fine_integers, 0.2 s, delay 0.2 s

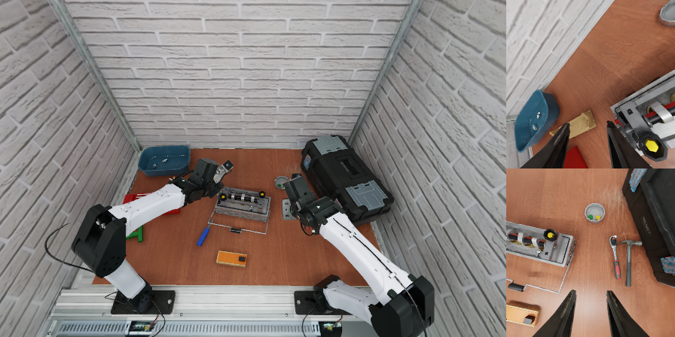R 271 -203 191, 57 3 -82, 4 -100 -1, 39. L 416 95 165, 73 -11 -67, -57 -65 -51, 40. Camera -123 -59 886, 64 0 -77, 0 -100 1
27080,-20333,19146,-29800,-561,-9250,3873,41554,9486,16502,-23961,11767,-11268,4033

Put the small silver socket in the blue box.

27577,-21861,18977,-30139,656,-9370,4134,40365,4718,19177,-24294,7722,-15071,3488
